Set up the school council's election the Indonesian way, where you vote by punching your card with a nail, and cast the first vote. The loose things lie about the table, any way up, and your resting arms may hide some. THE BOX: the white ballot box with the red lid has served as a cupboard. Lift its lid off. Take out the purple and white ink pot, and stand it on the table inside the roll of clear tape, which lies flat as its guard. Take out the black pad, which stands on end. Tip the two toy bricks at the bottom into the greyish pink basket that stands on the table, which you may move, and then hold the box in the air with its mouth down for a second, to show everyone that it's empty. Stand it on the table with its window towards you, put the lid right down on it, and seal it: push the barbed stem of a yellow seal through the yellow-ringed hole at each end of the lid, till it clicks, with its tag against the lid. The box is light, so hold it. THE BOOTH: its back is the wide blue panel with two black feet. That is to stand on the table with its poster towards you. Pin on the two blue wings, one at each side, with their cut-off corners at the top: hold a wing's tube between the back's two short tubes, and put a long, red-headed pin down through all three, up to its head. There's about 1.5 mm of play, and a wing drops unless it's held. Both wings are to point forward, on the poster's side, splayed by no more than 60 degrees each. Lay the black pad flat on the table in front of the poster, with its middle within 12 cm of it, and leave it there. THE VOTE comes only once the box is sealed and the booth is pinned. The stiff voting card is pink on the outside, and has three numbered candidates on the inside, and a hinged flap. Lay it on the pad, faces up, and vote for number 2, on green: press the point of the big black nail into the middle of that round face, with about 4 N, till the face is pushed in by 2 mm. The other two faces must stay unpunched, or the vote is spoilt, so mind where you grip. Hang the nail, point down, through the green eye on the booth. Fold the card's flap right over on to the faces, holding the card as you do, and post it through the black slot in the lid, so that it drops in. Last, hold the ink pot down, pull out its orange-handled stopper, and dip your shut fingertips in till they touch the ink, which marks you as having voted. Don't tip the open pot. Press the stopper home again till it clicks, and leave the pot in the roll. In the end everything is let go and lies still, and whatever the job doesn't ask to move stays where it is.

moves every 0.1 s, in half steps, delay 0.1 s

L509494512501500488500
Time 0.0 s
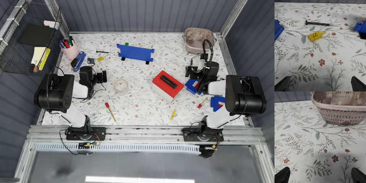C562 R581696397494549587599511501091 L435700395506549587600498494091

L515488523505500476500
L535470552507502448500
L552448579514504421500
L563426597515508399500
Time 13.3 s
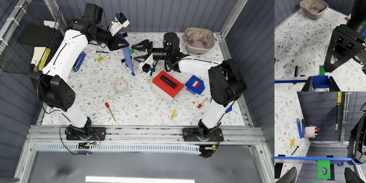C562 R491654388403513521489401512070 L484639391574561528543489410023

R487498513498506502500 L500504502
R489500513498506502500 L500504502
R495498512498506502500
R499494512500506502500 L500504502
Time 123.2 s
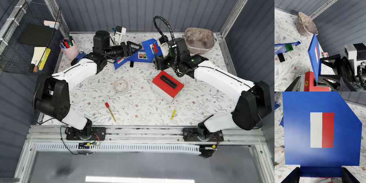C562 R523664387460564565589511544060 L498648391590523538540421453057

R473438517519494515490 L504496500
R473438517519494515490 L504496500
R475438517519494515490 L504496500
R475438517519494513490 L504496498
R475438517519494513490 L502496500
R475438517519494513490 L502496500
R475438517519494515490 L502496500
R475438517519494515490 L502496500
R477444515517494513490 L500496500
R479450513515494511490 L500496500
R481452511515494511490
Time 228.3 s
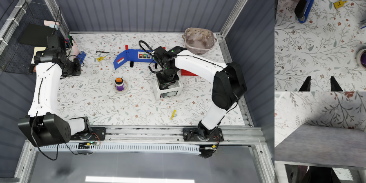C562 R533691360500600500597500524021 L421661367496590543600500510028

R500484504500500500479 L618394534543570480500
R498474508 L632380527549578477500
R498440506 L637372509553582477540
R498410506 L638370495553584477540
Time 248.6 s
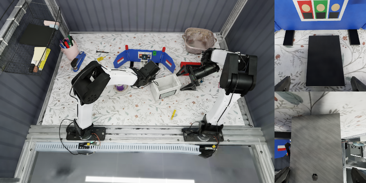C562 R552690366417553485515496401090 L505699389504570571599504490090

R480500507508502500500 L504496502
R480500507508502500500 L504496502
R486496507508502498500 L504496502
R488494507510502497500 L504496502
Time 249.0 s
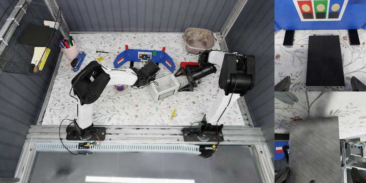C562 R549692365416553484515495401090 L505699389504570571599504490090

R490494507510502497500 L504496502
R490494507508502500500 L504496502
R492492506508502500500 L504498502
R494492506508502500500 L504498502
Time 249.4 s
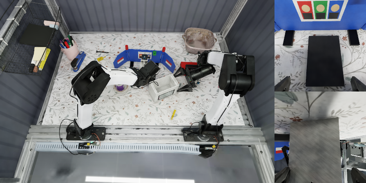C562 R548693365417553485515496401090 L505699390505570571599504490090

R494492506508500500500
R494490506508500500500
R494490506508500500500
R494490506508500500500
R496490506508500500500
R496490506508500500500
R496490506508500500500
R496490506508500500500
R496490506508500500500
R496490506508500500500
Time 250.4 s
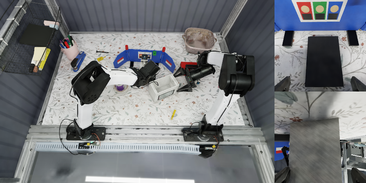C562 R548693365417553486515496401090 L506699390505570571599503490090

R496492504506500500500
R498496502
hold
hold
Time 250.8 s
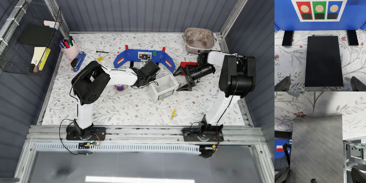C562 R548691366417554487515499401090 L506699390505570571599503490090

hold
R498502496500506500500
R495502490500510500500
R496500492500510500500
R498500500500506500500
R498502506
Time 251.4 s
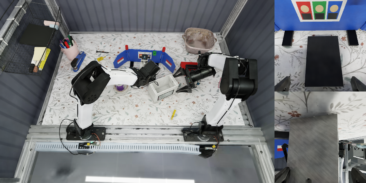C562 R547691364416554490511499401090 L506699390505570571599503490090

R500504504
hold
hold
hold
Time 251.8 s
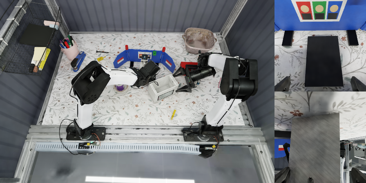C562 R547691365416554491510500401090 L506699390505570571599503490090

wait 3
R504502502 L496494502
R510502503 L490488503
R518502507 L478474505
R527502511 L468460508
R529502515498492498500 L462438506
R525500517500482498500 L456426504496502504500
R515500511500472498500 L448426499492502508500
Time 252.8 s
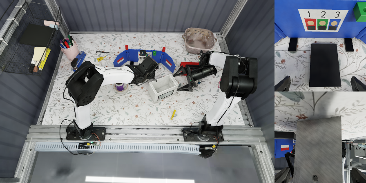C562 R549691367416553491511500401090 L504690391508568573600499490090

R510502501498466496500 L442428497491502510500
R508502494496466496500 L400450493481500517500
R505502490496466496500 L363472491473500521500
R503500488496466496500 L339494480467500524500
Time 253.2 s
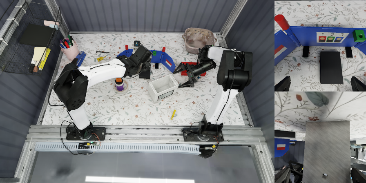C562 R550691371417553482523501403090 L495676393507569572600499492090

R505500488496468496500 L336508464463502522500
R507500486496476496500 L341526452459504518500
R507500484494482496500 L345536448457506516500
R507500482494488496500 L345540454457506512500
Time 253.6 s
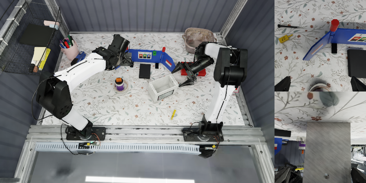C562 R550691372420554473533502406090 L469670393500577564600503497090

R505502486494490496500 L348540458456508510500
R505502488494492496500 L359538453460512504500
R505502490494492496500 L373536446464514498500
R505502490494492496500 L411530446472516495500
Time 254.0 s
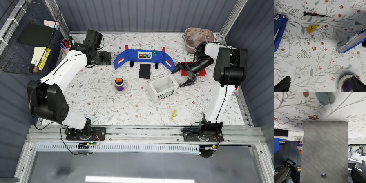C562 R550691371421554471535502406090 L442671392495585552600505502090

R506504492494492496500 L445526451478516493500
R506504492496494496500 L482528461482516495500
R506504492496494496500 L502528468484514497500
R506504492496494496500 L507528474486510497500
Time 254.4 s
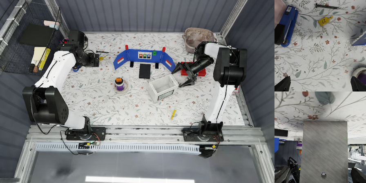C562 R550691371421554471536501407090 L431671388498588547600503499090

R506504492496494496500 L503526476488506499500
R506504492496494496500 L503524478490506499500
R506504492496494496500 L501524478490504499500
R506504492496494496500 L501522480490504499500
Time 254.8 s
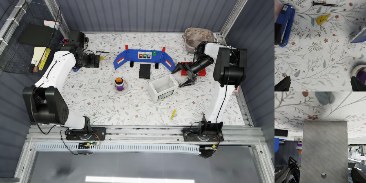C562 R550691371421554471536501407090 L432672388500589546600502496090

R506502492496494498500 L499522480490502499500
R504502494496496498500 L499522480490502499500
R502500496 L499522480490502499500
L499522480490502499500
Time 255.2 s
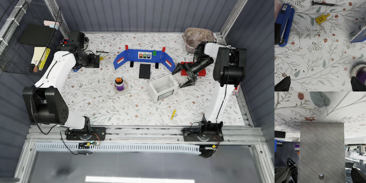C562 R551692370422554468538500407090 L432672387500589546600502496090

L499522480490502499500
L499518484492502500500
L499510490
L500504494
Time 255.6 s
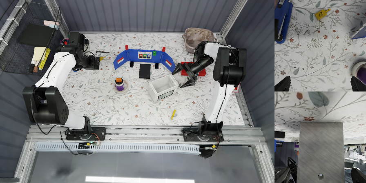C562 R551692370422554468538499407090 L432674386501590543600502496090

L500502496
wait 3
R498500500
R496500498
R488500497
R484500493
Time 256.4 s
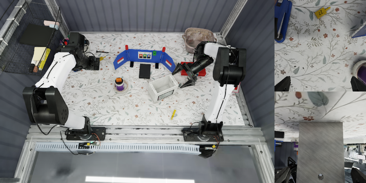C562 R550692369423554467538499408090 L432674385501591542600502495090

R478500491
R478500491
R476498491502506502500
R474494493504508502500
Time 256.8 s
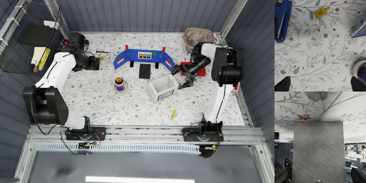C562 R547693367424554464541496409090 L432674385501591542600502495090

R474490495506508502500
R474486499508508504500
R478486503508508504500
R480488503506508504500
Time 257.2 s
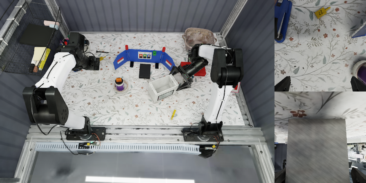C562 R544693366424554464541496409090 L432674385501591542600502495090

R480488501506508504500
R482488499506508504500
R484486499506508504500
R486486503506508504500
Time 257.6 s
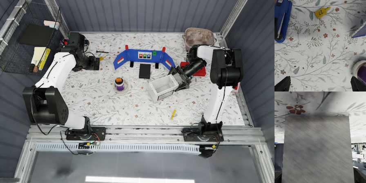C562 R542693365424554464540496409090 L432674385501591542600502495090

R488488505506506504500
R490488505506506504500
R492488504506506504500
R494488504506506504500
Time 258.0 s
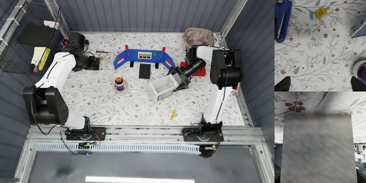C562 R541693365424555464540496409090 L432674385501591542600502495090

R494486504506506506500
R494486502506506506500
R494486502506506506500
R494488502506506504500
R494488504506506504500
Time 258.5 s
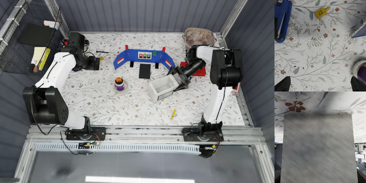C562 R541693365424554464540496408090 L432674385501591542600502495090

R494488504506506504500
R494486504506506504500
R494486502506506504500
R494486502506506504500
R494486502506504504500
R496486502506504504500
R496488502506504506500
R496488504506506506500
R494488502506506504500
R496488504506506504500
R496488502506504504500
R496486502506504504500
R496486504506504504500
R496486504506504504500
R496486504506506504500
R496486504506506504500
R496486502506504504460
R496486504506504504460
R496488502506504504460
